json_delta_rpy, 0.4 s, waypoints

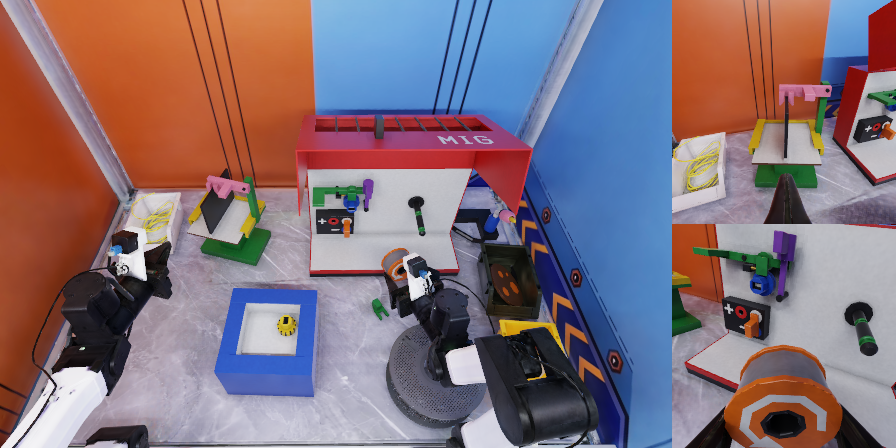R 363 -213 137, 93 33 -15, 35 -93 13, 71. L 338 268 257, 96 -26 -8, -26 -97 -1, 0. Camera -127 -58 873, 65 -1 -76, -1 -100 0

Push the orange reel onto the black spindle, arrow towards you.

{"right": {"position": {"x": 6.6, "y": -49.0, "z": 16.0}, "rotation": {"roll": 8.3, "pitch": -2.3, "yaw": -17.3}, "grip": 0.32}, "left": {"position": {"x": -0.1, "y": -0.3, "z": 0.1}}}
